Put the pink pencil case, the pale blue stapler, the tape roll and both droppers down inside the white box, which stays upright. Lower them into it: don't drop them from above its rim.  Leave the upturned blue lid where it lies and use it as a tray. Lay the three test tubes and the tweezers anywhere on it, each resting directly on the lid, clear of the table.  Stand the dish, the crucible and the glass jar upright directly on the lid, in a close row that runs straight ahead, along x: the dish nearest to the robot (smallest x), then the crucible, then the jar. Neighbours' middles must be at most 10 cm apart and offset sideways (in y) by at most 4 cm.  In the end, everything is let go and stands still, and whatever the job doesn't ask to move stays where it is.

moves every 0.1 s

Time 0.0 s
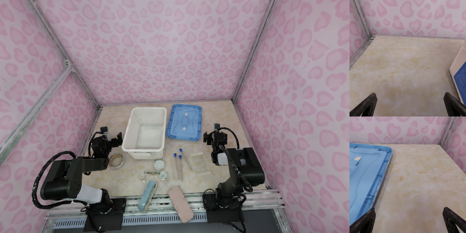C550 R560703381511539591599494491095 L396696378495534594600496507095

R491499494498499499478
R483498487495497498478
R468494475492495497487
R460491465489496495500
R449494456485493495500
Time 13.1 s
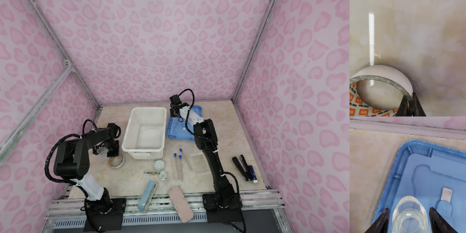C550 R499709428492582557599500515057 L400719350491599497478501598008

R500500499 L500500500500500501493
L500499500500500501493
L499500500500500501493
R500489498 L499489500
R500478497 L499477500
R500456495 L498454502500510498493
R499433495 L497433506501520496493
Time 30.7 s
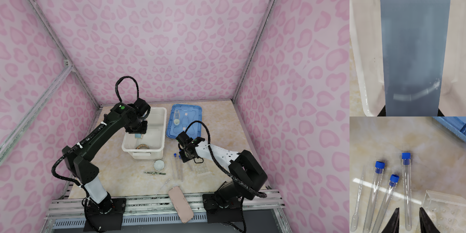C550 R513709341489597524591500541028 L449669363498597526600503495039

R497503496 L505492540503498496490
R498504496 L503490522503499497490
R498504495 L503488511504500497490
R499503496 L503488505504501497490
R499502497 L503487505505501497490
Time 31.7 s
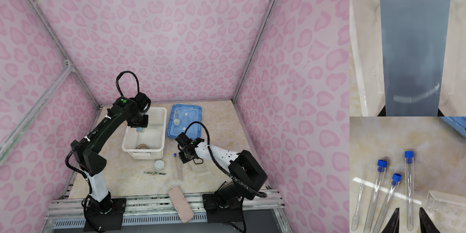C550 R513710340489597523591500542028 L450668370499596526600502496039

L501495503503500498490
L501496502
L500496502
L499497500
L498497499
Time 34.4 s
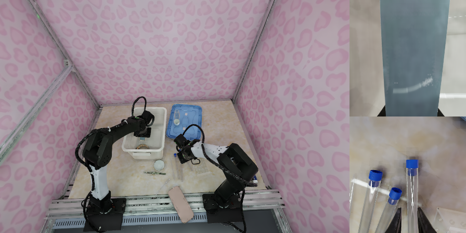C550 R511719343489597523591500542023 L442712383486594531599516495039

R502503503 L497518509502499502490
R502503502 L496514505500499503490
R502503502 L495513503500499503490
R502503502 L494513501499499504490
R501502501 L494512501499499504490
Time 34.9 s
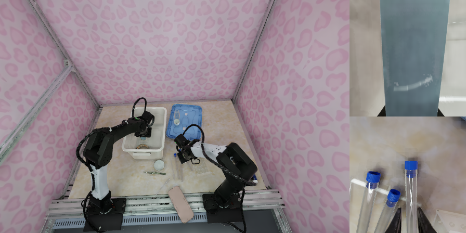C550 R511720344489597523591500542023 L443713385488593534599515495039

L494511501498499504490
L494511501498499504490
L495509500498499503490
L496504501
L498499501
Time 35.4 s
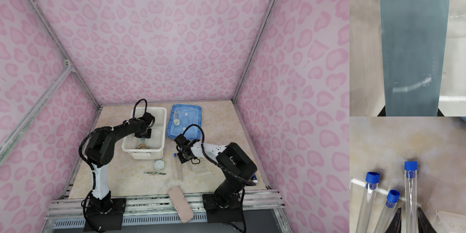C550 R511720344489597523591500542023 L442717385485594532598517496039

L499498501
L500498501
L501498501
L501498501
L501498501
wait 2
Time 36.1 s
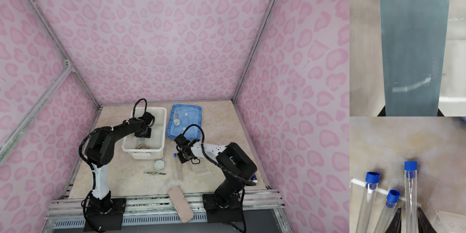C550 R511720344489597523591500542023 L441716385485593533598518496039

hold
hold
hold
hold
hold
R501500501500500500483 L500501500500500500514
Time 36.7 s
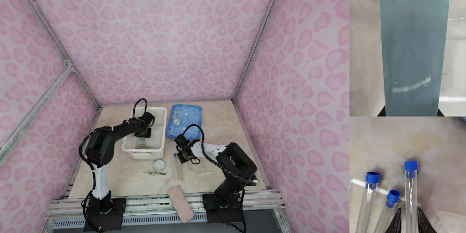C550 R511720344489597523591500542018 L441716385484593532598518496040

R501500500500500500483 L500501500500500500509
R500500500500500500492 L500501499500500500506
R500500500500500500493 L500502498
R500500500500500500493 L500503497
R500500500500500500493 L500503497
L500503497
R500489500 L500492494
R500478500 L499481491
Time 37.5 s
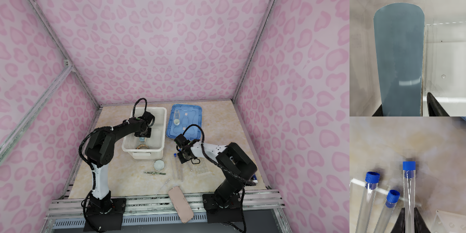C550 R511720343490597523591500542013 L441716385484593533598518496048

R502461505500501500490 L501461484
R503446511500502501490 L504441478500501499500
R509447529501507502490 L511422469501502496500
R518458540499512501490 L517415460500504495500
R528477551497517499490 L518421446497505495500
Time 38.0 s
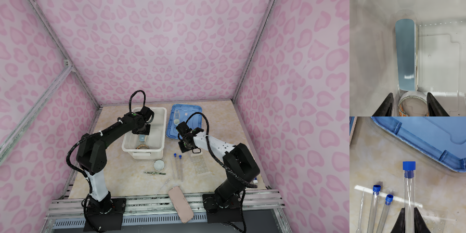C550 R514704356491596526595500533013 L445694378488593535598516493048

R530492559495520498490 L518431436494507496500
R531502564495521499490 L517440427492507497484
R530503568498522500490 L516444423492507497484
R530502569500523501490 L516452419493508497492
R529502569502523501490 L514458415494508497500
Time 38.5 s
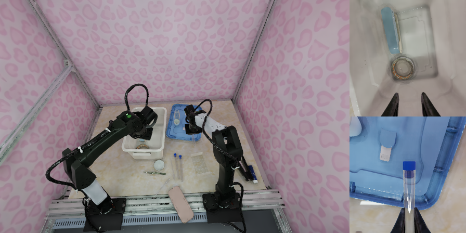C550 R525706381499597523600499508013 L455672357495594534597512481033

R525503561502521501490 L514476411494509498500
R523503553501519501490 L514490410494510499500
R517502538500514500490 L514515414493512501500
R513500528500511500490 L514534419493514502500
R508497512499507500490 L516552434493515501500
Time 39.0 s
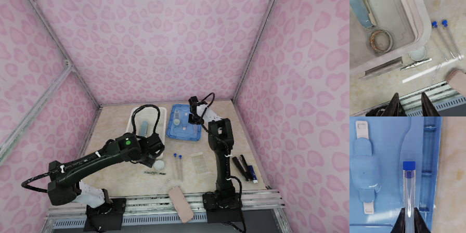C550 R533710404504597525599499486013 L464672320502596529589511456033

R504495505499504500490 L521561447494516497500
R503494501500503500490 L526566461495515493500
R502494501 L530568467495515491500
R502495502 L532560474496514489500
R502495502 L532553478497513488500
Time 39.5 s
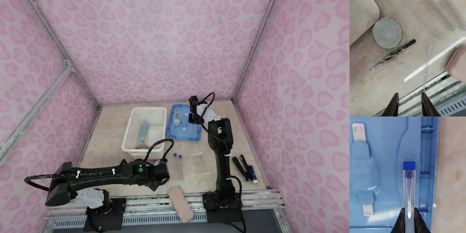C550 R533710404505597524599499484013 L470700305507597522579508439033

R502495502 L528541485498510490500
R501496502 L523531488498508492500
R501497501 L518516492499505494500
R501498501 L511508494499503496500
L505504494498502498500
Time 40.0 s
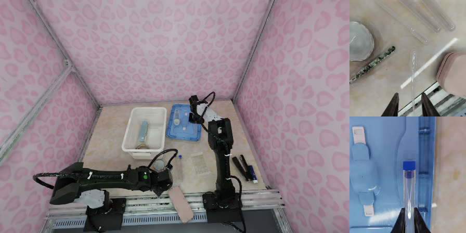C550 R533709404505597524599499483013 L476709302517596522575502434033

L500505495
L498505494498502501500
L497505494498502501500
L497505495
L498503496
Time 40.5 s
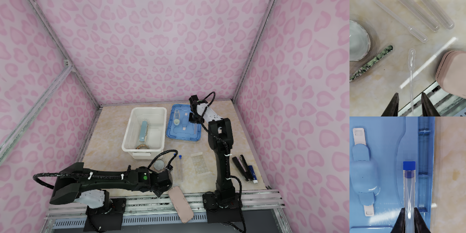C550 R534709404505597525598499483013 L476710302517596520574501433033

L499501498
hold
hold
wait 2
R500506500 L501505501
R501512500 L502510501
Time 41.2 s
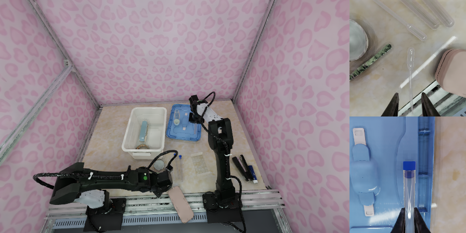C550 R534709405505597525598499483013 L476711301517597520574501432033

R502519501 L504516502
R503525500 L506520503500499500500
R503526500 L507519504
R502525500 L508517504
R500520500 L507512504
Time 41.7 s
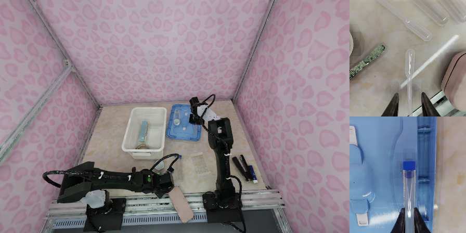C550 R534714405505597525598500482013 L477718301516597519574502432033

R500516499 L506509503
R500513498 L504506503
R500512497 L502504503
R500512496 L501502503
R500511497 L500501502
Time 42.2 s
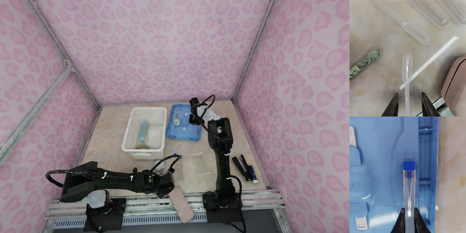C550 R534715406505596526598500482013 L478720301517597520574501432033

R500511496 L500501502
R500510497 L500501502
R500507498
R500503499
hold
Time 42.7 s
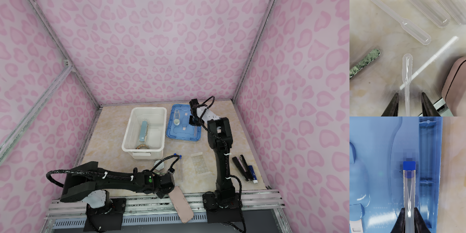C550 R534717405505597525598499482013 L478720301517597520574501432033

hold
hold
hold
hold
R500501499499499500514 L500500500500499500468
R500501499499499500508 L500500500500499500468
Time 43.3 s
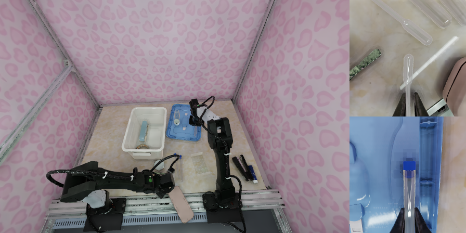C550 R534717405505597525599499483019 L478720302517597520574501433010

R500500499499500501505 L500500500500499500487
L501499500500499500495
L501499500500499500495
L501499500500499500495
hold
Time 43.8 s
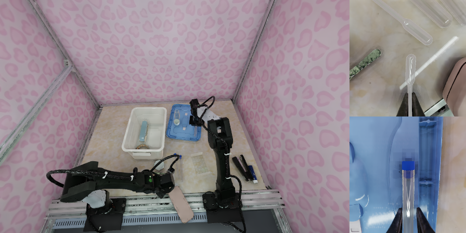C550 R535718405505597525599500483020 L478720302517597520574501433007

L501489500
L500478500
L500456504501499500495
R499498501 L500438507503498499495
R499487499 L498421515505496497495
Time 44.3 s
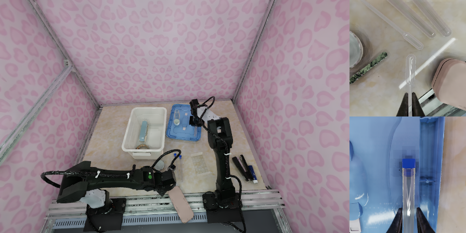C550 R535718404504597523599500483020 L481708303518596520575500434007

R498475496 L493417522506493498495
R489466482503502503500 L486421529507491500495
R480458468505503506500 L483424532507489502495
R468459448508504509509 L479431537505488502495
R455463439511504512509 L478435541503488502495
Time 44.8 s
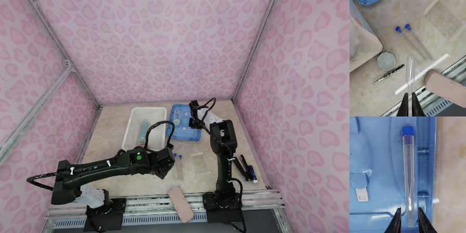C550 R531711391502598522598503480026 L482676316522593530584498445007

R449475435513505514506 L471454552499485503495
R449484439514506515500 L468471559496484505495
R451489443515507515500 L464488564493483506495
R451489446516508516500 L466494565492483506495
R451488448517509516500 L467498564493483505495
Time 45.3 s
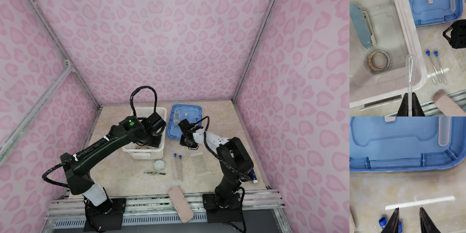C550 R513709359489595530597517480029 L470665345510594531596498473007

R452488449518510516500 L469500564495483504495
R449488451517510515500 L472503555497485503495
R447489452515509515500 L476504547498487502495
R447490460512508512500 L483503532499492501495
R451491467509506510500 L488501524499494501495
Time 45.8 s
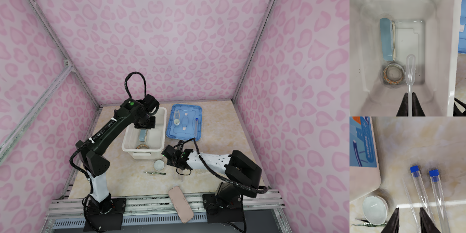C550 R493709335478589540594530484029 L460667367501596529600500495007

R461493479506505507500 L494499511
R467494487504503504500 L497497504
R478491498504503504500 L498497499
R488490502505503504500 L498496498
R496492504505503503500 L499497499
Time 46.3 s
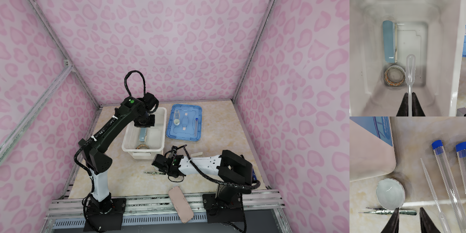C550 R482710327476588540593533484029 L459668370500596529600501497007

R498492504505502502500 L499497499
R497493504505501502500 L499497500
R497493504504501502500 L499497500
R497493503504501502500
R497494503503501502500
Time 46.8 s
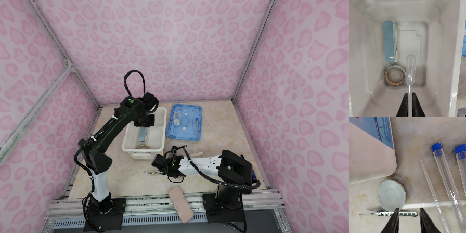C550 R482709328476587543593534483029 L458667370500596529600501497007

R498495502
R498496502
R499496501
R500497500
R500498500
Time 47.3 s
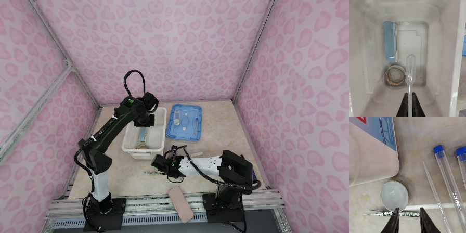C550 R482708328475586545592536483029 L458667370500596529600501497007

hold
hold
hold
R499501501500502500500 L506509500499500494495
R497501502500504500500 L511518501498501489495
R494505504500508500500 L522534498495501479495
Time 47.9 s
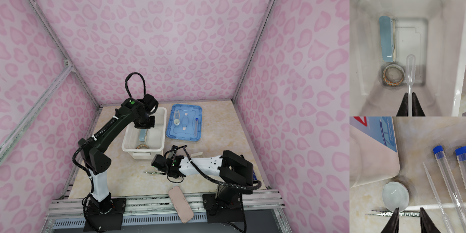C550 R481707329475585545591537481029 L459673369503597524600498497007

R491510505499511499500 L533539496495502470495
R492518505499512498500 L538546496498501465495
R494523505499512497500 L540549500502500464495
R498523503500509498500 L538550505506499468495
R498520503500506499500 L536548511509498471495
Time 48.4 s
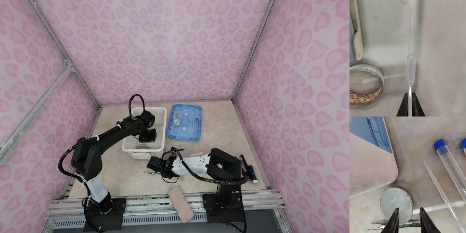C550 R479712330481586547589536471029 L464697363528595514596472500007

R499515502500504500500 L531542516511498477495
R501516501 L525537519512499482495
R503515500500501497500 L520529518510499488495
R505515499500501496500 L515528515508500492495
R507514498499500495500 L511519510505500494495
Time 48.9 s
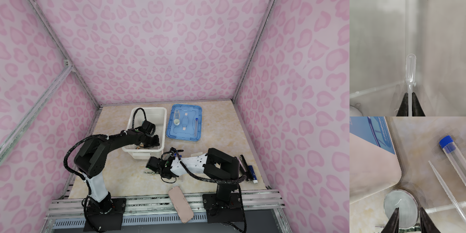C550 R476714331479585549586539468029 L469715365541589522591458499007

R507514498499500495500 L509512507504500495495
R507514497499500495500 L508506505503500495495
R507514497499500495500 L506505502501500496495
R507512497499500496500 L504506500
R505507498 L504507498
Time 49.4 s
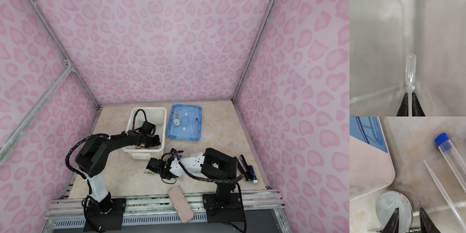C550 R478717331482586548588536468029 L470716367543586525590456497007

R502502500 L503507498
L503506498
L503506498
L502503499
hold
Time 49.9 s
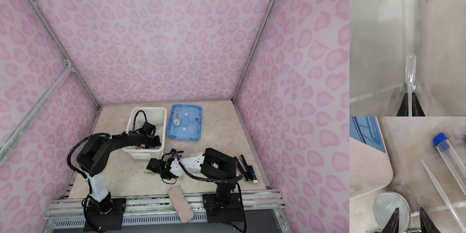C550 R478717331483586548588535468029 L471718367545586524589454498007

hold
hold
hold
hold
R500500500500500500470 L499500499500500501514
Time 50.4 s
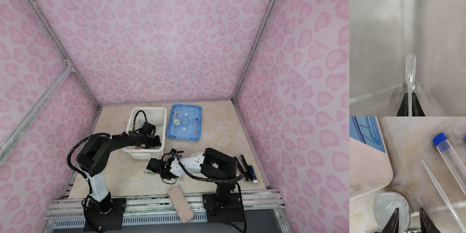C550 R478717331483586548588535468029 L471718367545586525589454498007

R500500500500500500470 L500500500500500501509
R500500500500500500488 L500500499500500501506
hold
hold
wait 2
R500489500
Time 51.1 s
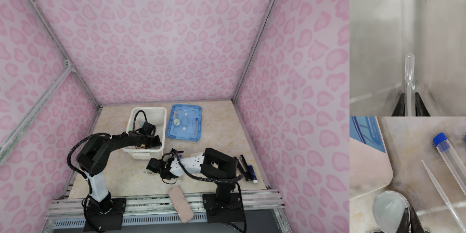C550 R478717331483586548588535468004 L471718367545586525589454498015

R499479500
R502467498499498500496
R503456496499496500496
R515455493498490500496 L499490498
R526461491497484499496 L500480496
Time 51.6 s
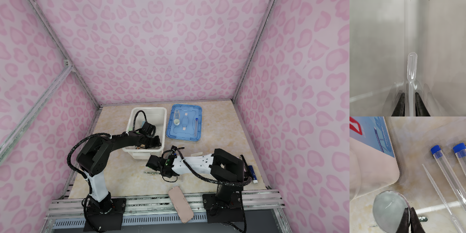C550 R480707330482586548589535471004 L470719366544587524589455499015

R539476498496480497496 L498463493504507502500
R548491507495477496496 L498446492509514503500
R543500524495477497496 L496429491514524506500
R532501536496475500496 L493423488517532510500
R517497552499475504496 L489422481517541515500
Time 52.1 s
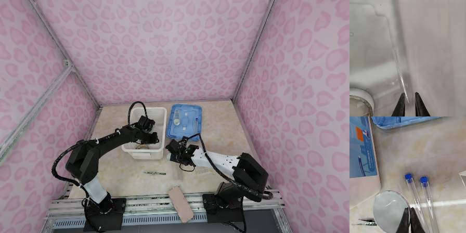C550 R500704341479589539594530483004 L468699364543587524590463476015

R506495563502475507496 L485423474517547520500
R498494573503476508496 L489426466518554524511
R491489582505476509496 L493430459518559526511
R491485586508478510496 L506444449517564528507
R493486585508479509496 L516457444517566529500
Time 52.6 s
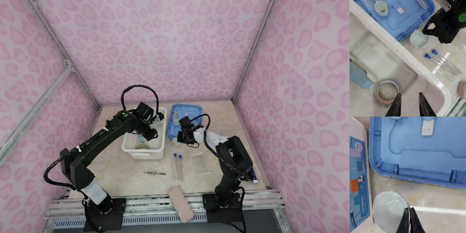C550 R506707372471590534595532497004 L471669354535591521558497419026

R496490574507482508496 L525481441515569529500
R496493565506484506496 L530501442512569529500
R497495545503488505496 L528523448510569527500
R498496533502491504496 L526533454509570525500
R497494517501493504496 L519548464507571521500
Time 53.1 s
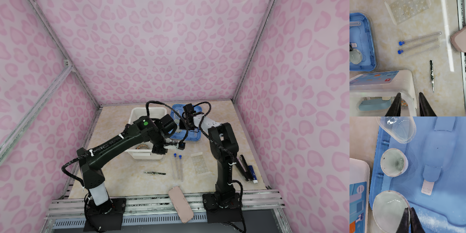C550 R508709394466588534594533507004 L486670334521597510480514403026

R495492507501494504496 L516560472504572518500
R494490502501495505496 L509572480501571515492
R493489503501496505496 L509577487499570511492
R493489504502496505496 L507570493497561507495
R493489504502496505496 L508560496495554503500
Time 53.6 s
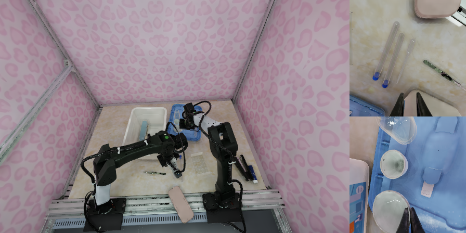C550 R508709395465588533594534510004 L489700326501600498410500456019

R494490504502497504496 L508544497495538500500
R497493503501498503496 L505533497495526500500
R498496502 L503519496496515499500
R500498500 L502510495496509499500
L500506494496505500500
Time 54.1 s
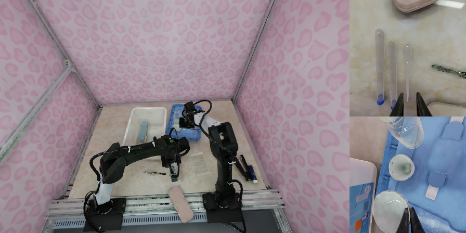C550 R506706396461586533592537512004 L491709327500600497402500481019

L499504493496503500500
L498504493495502501500
L497505493495502501500
L496504493496502501500
L496503495497501502500
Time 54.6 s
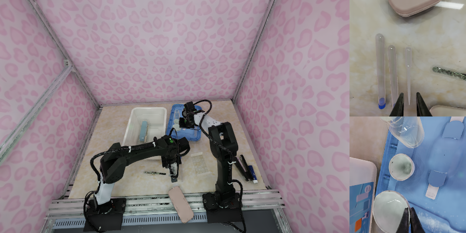C550 R506706396461586532592537512004 L491710325501600494401500483019

L497502497
L498500498
hold
L499498500
L500498501
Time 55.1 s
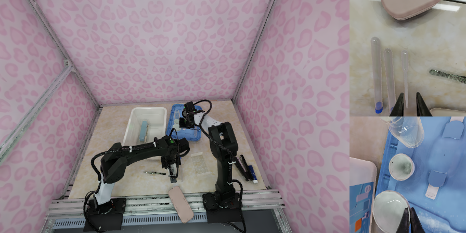C550 R506706396461586532592537512004 L490711325499600492401498484019

L501498501
L501498501
L501498501
L501498501
L501498502
L502498502
L502498501
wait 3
R500506500 L500506499
R499512499 L501511498
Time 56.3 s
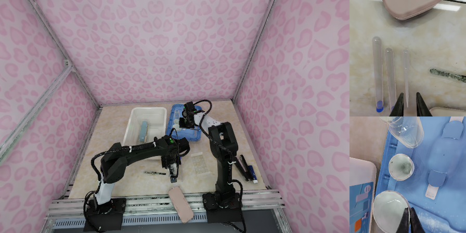C550 R506707396461586532592537512004 L491710325499600493401498484019

R498518499 L503518496
R497522500 L503524495
R496520502 L503527494500498501500
R496520503 L504527493
R496516503 L504522494
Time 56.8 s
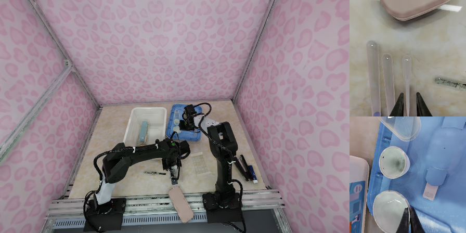C550 R507712395462587532592536512004 L491716324499600492402498483019

R496512503 L503519496
R496509503 L502514498
R496508502 L500512498
R497508500 L499510497
R498506500 L498510497
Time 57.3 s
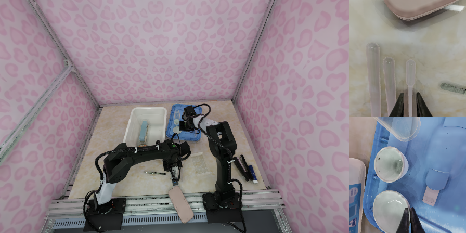C550 R507714395461586533592537512004 L492718324500600493402499482019

R499502500 L498509497
L498509497
L499508497
L500505498
L500502499
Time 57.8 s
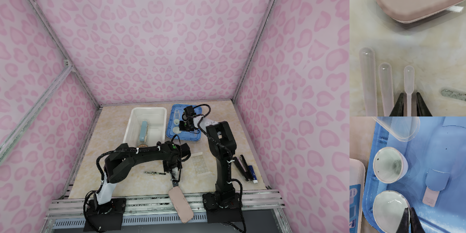C550 R506715396461586533592537512004 L492721323499600493402498482019

hold
hold
hold
hold
R500500500500499500514 L499499500500500500482
R500500500500499500513 L499499500500500500482
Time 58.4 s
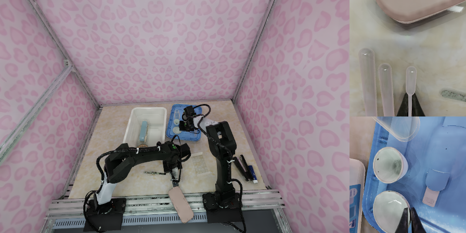C550 R506715396461586533592537512011 L492721323499600493402498482006

R500500500500499500510 L500499500500500500495
L500499501500500500495
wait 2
L499488501
L499477501
L503454503505497499496
L508433505511494496496
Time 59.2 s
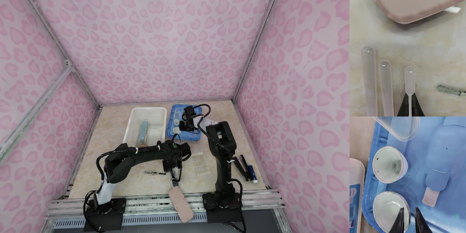C550 R506715396461586533592537512016 L492719323497600492402496481006

L516413508517490491496
L520402510521486488496
L519402516520477487496
L515407521518469487496
L498422527511455489496
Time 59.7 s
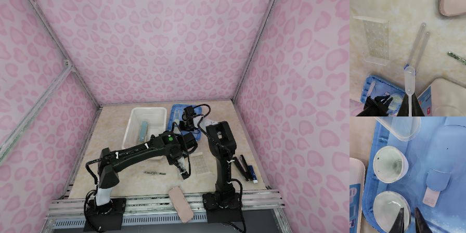C550 R506715395461586533592537513016 L502681328513597519410520462006

L483435530505445490496
L466458533497435491496
L455474537492428491496
R500488497 L449484540492424488496
R500476494 L451485539494423485496
